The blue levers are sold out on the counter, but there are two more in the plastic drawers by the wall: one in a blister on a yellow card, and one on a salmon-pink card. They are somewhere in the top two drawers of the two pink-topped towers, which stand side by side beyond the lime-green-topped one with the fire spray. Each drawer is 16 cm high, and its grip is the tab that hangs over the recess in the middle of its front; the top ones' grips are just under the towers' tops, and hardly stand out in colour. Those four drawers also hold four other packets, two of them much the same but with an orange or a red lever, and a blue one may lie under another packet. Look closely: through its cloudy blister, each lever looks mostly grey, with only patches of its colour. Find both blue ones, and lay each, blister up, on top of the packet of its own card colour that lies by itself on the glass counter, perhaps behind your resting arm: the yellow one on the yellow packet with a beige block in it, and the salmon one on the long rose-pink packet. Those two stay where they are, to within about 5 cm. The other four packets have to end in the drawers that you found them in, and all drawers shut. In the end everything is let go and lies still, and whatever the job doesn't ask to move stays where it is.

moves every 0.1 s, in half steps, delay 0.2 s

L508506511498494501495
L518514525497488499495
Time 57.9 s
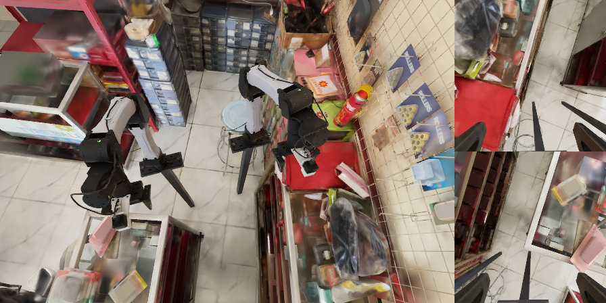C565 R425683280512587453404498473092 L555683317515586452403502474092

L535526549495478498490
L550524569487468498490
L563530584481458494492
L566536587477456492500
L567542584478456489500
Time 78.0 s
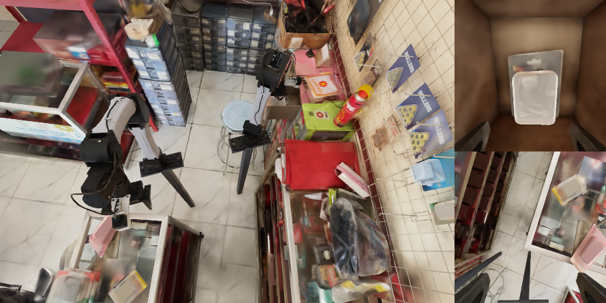C565 R425683280512587453404498473092 L575761459525597505500505400084

L500558482490500498500
L499558480490500498500
L499556480488500499500
L497550481488500499500
L497544481490500498500
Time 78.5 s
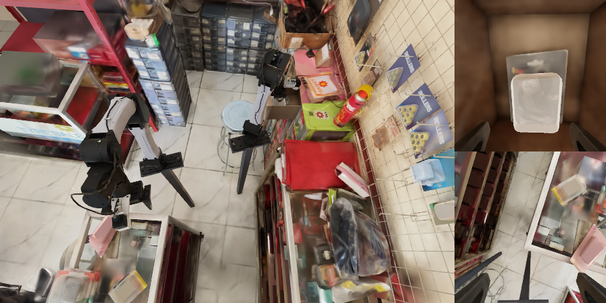C565 R425683280512587453404498473092 L575765459525597506500506400084

L497540481490500498500
L498540479490500498500
L498540479488500499500
L497534481490500498500
L499520489493500499500
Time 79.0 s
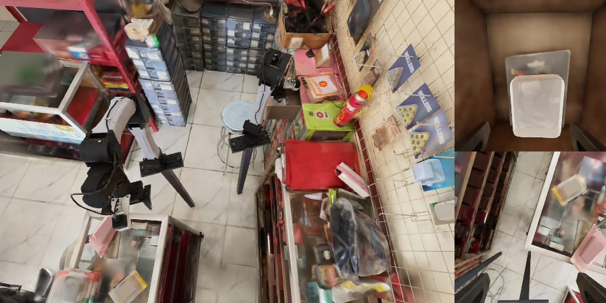C565 R425683280512587453404498473092 L575767459525597505500505400084

L502506495
hold
hold
hold
hold
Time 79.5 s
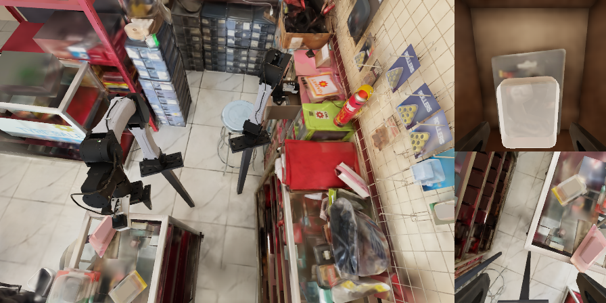C565 R425683280512587453404498473092 L575770457526597502500502400084

L499512503
L501522502
L501528502
L501520502
L498516501
L498514501
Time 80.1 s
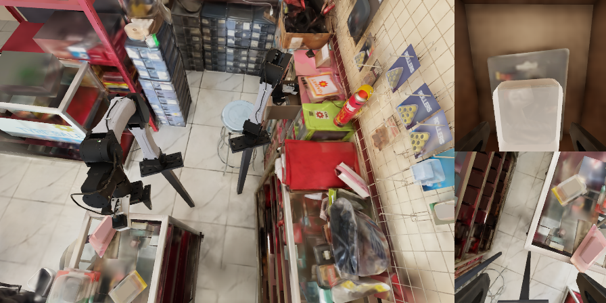C565 R425683280512587453404498473092 L575773457525597501500501400084

L497518499
L499522498
L499522498
L499516498
L497508499
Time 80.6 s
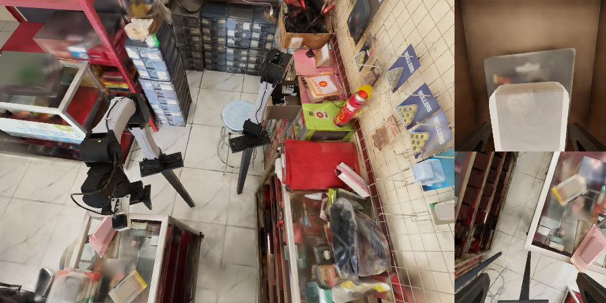C565 R425683280512587453404498473092 L575777457526597501499501400084

hold
hold
hold
L498502496
hold
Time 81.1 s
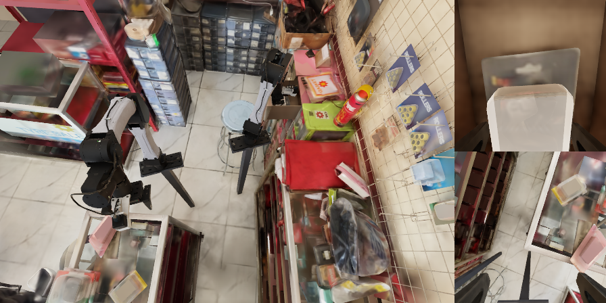C565 R425683280512587453404498473092 L575778457526597502499502400084

hold
hold
L498500501500498500495
L498500501500498500495
L498500501500500500490
L500500500500500500490
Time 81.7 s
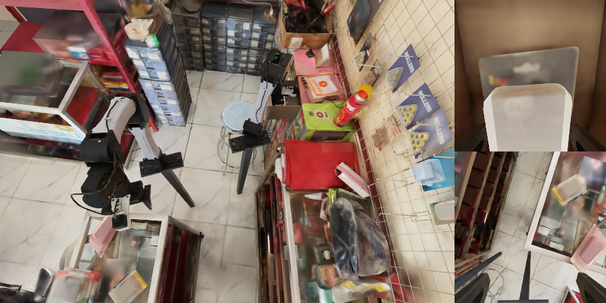C565 R425683280512587453404498473092 L575778457526597501500501400082

L500464500500500500490
L501430502500500500490
L501396502500500500490
L504364507504500498490
L507348514505500497495
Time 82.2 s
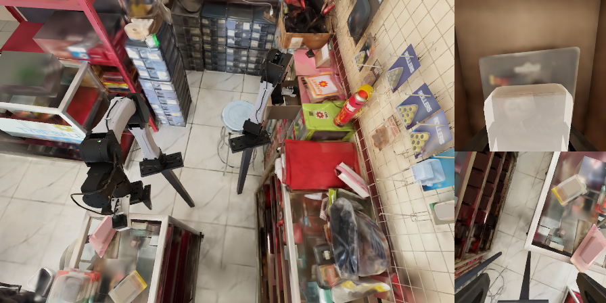C565 R425683280512587453404498473092 L574777456525597499500499400069

L503352505504500498495
L493362486498500501495
L482370471496500502505
L484400470
L489430479
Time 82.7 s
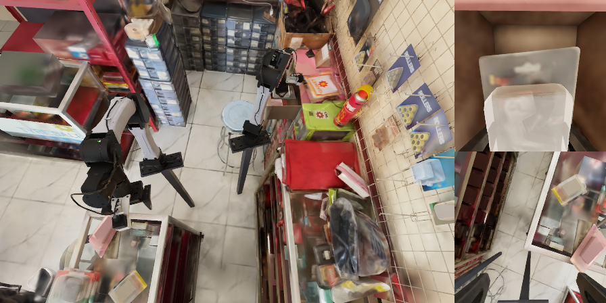C565 R425683280512587453404498473092 L576755458526596503500503400069

L491456487
L494466494
L497464499
L500466504
L501472506
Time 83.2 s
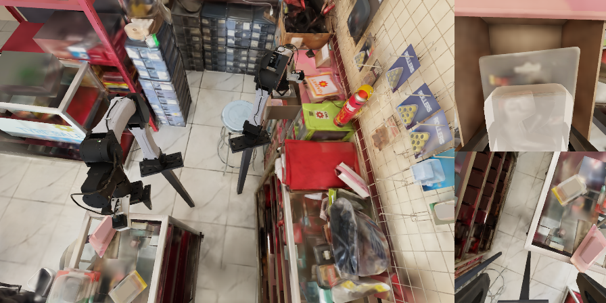C565 R425683280512587453404498473092 L574748455525597499500499400069

L500486504
hold
hold
hold
hold
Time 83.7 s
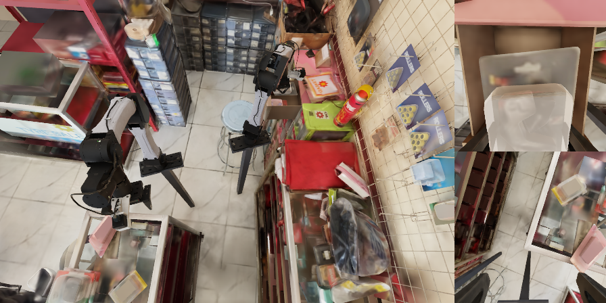C565 R425683280512587453404498473092 L574744455526597501500501400069

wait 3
L496480502500486500500
L493458504500470500500
L504444512500456500500
L515434519500448500500
L539456527499452503500
L559480530497458504500
L561504522495468507500
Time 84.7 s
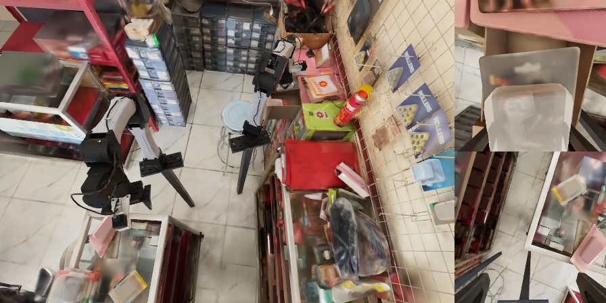C565 R425683280512587453404498473092 L576735459527596507518502402069

L565526524491468509500
L563532530492468511500
L558528533496470509500
L564524536498472508500
L569524536498470508500
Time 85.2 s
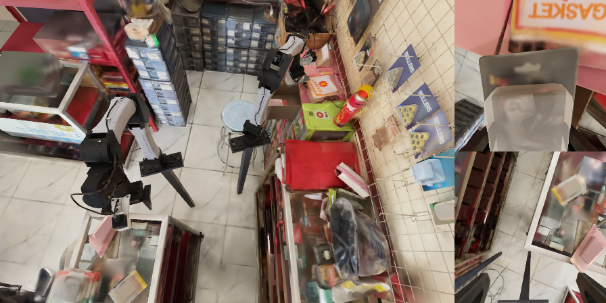C565 R425683280512587453404498473092 L589732464527596511533501406069

L563526534498472508500
L566528531498472508500
L562530528497472511500
L562528531497474511500
L549544524497476511500
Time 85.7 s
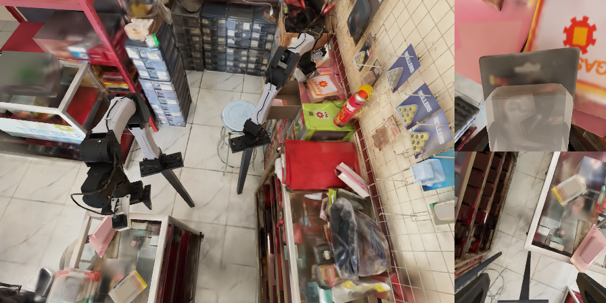C565 R425683280512587453404498473092 L604732471527595513545500411069

L533556514495480512500
L521562509495482512500
L519558510498486510500
L519550510500488509500
L516540509502490508500
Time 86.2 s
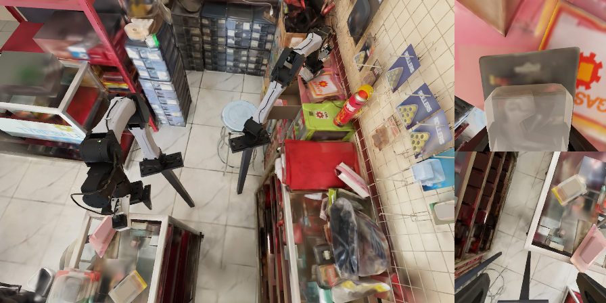C565 R425683280512587453404498473092 L612736475524596514553499415069

L514538509504492507500
L510542506502494508500
L508546507502494508500
L508552507504494507500
L508556507504496507500
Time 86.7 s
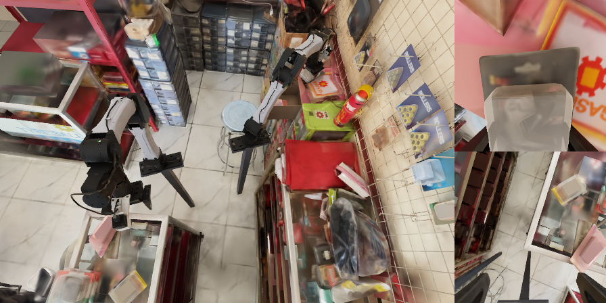C565 R425683280512587453404498473092 L613738476523596513555498417069

L508554507504496507500
L510546506504496507500
L510542506503496505500
L510542506504496507500
L509542504504496507500
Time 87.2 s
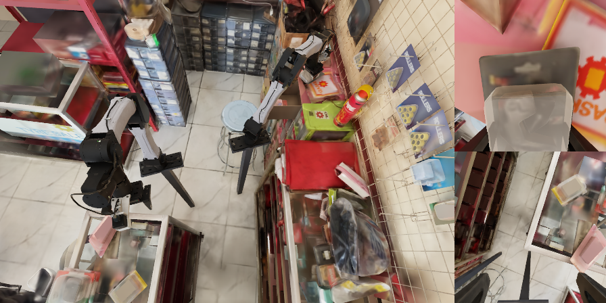C565 R425683280512587453404498473092 L613740476522597513556499417069

L509542504504496507500
L506538503501496506500
L502528504
L498512505
L498502505
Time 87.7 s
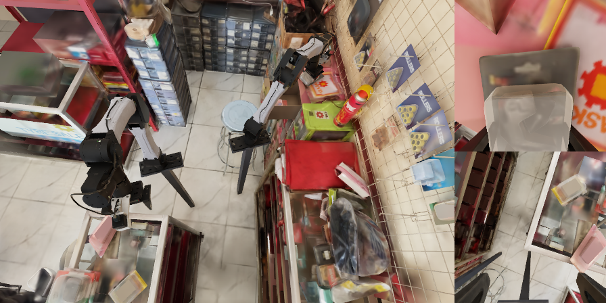C565 R425683280512587453404498473092 L615744476520597514556500417069

L498502505
L497502504
L497502504
L499504503
L498502501
L498504501
L498504501
hold
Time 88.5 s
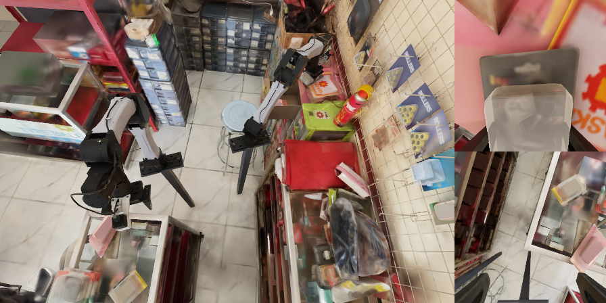C565 R425683280512587453404498473092 L615745476520597515557501418069

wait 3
L499502498500502500523
L499500498500500500523
L498498496498500501515
L500490496
L497476495
L496460493
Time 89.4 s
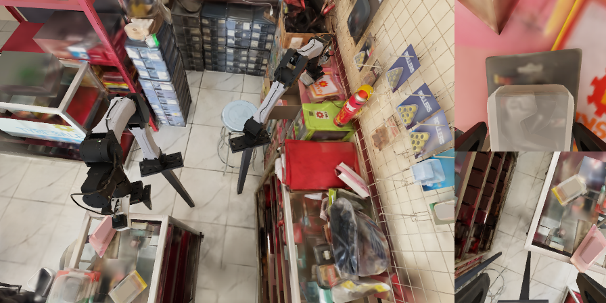C565 R425683280512587453404498473092 L615746477519597516557502418091

L496438493
L494424492
L480426483499504498500
L466434475498508501500
L445438461496516502500
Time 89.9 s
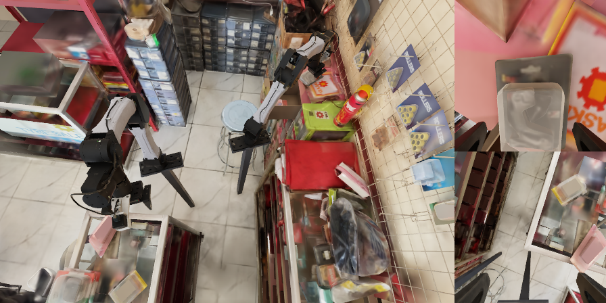C565 R425683280512587453404498473092 L615740477520596517557502418091

L429424456499520498500
L419420457503522494500
L418424460504524491500
L419438459505530488500
L423452457504534486500
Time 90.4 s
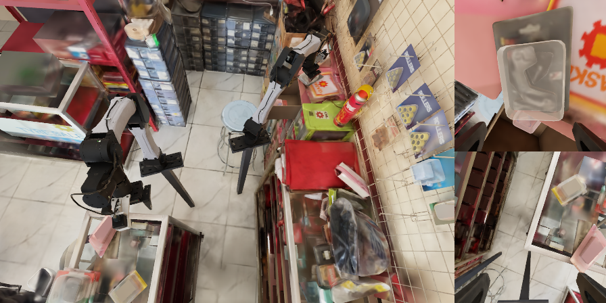C565 R425683280512587453404498473092 L603737471515598512551503414091

L419458454506538486500
L420456456508540485500
L423462457509544482500
L428472459510546481500
L443492460509546482500
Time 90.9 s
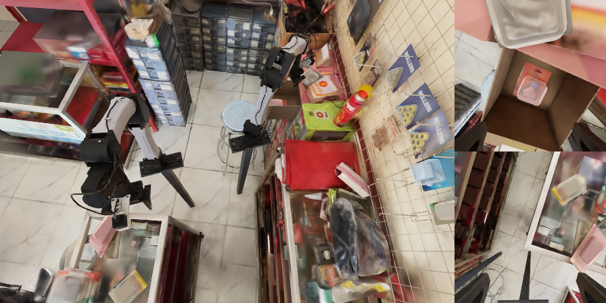C565 R425683280512587453404498473092 L583736462516599506536500407091

L456506464509546484500
L481520476509544484500
L497528486509542484500
L509520495511534483500
L512512498509528484500
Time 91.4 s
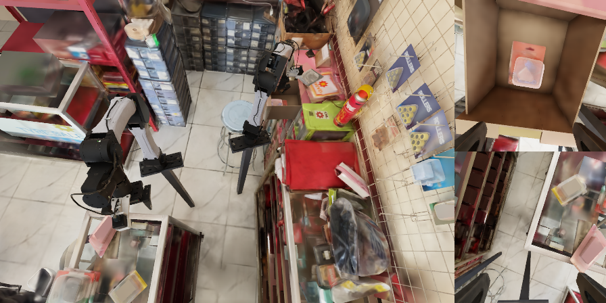C565 R425683280512587453404498473092 L570743454518598501514499401091

L514498501508518485500
L513488502506510486500
L511484499502506487500
L509484495501504488500
L508484494499504489500
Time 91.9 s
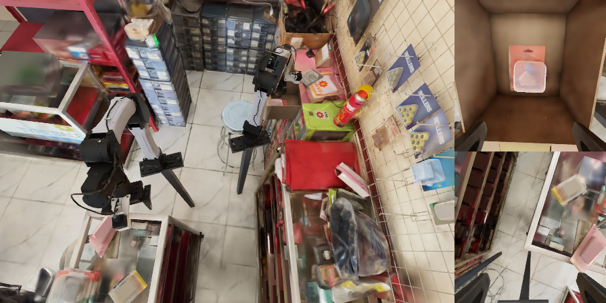C565 R425683280512587453404498473092 L570748455521598503501503400091

L507484492499502489500
L507484492499502489500
L505486493501502493500
L505484497
L502486499
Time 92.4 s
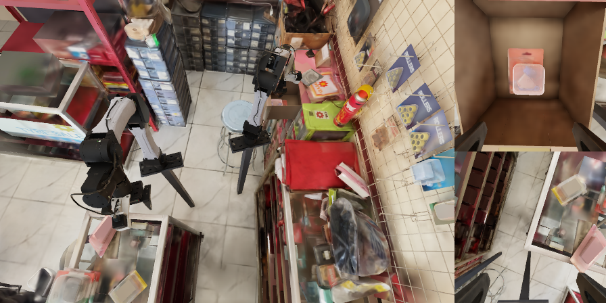C565 R425683280512587453404498473092 L571748454524597502500502400091

L500490500
hold
hold
hold
hold
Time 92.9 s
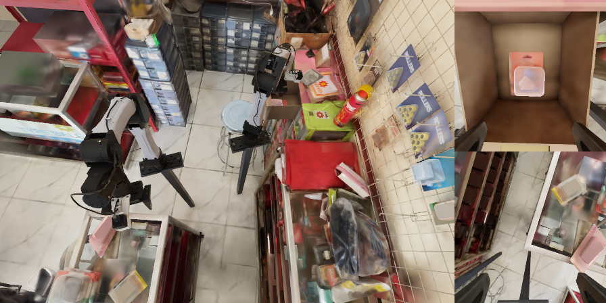C565 R425683280512587453404498473092 L571746454527596503499503400091

L505520513496500502500
L508540528
L510564527496500505500
L511584526
L511588521501500506500
L508594511502498508500
L507596505501498511500
L504590507502498512500
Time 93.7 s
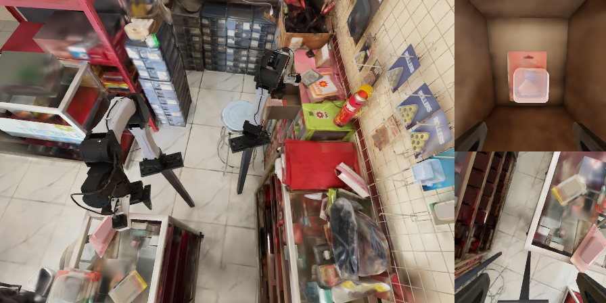C565 R425683280512587453404498473092 L572755456525597500499501400091

L505578509504498512500
L505558509505496509500
L501552506503496510500
L500550504501496511500
L500552500499496512500
